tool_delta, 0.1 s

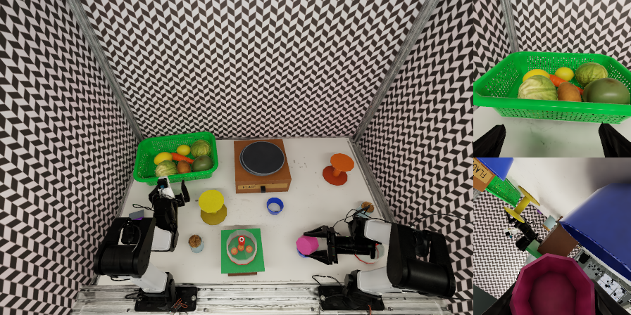R 234 799 262, -95 28 13, 9 65 -75, 64. L -280 764 482, -20 16 97, 98 -1 21, 93. Camera 892, -1 77 63, 100 2 0

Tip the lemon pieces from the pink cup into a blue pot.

R499502501496503497459 L500500500
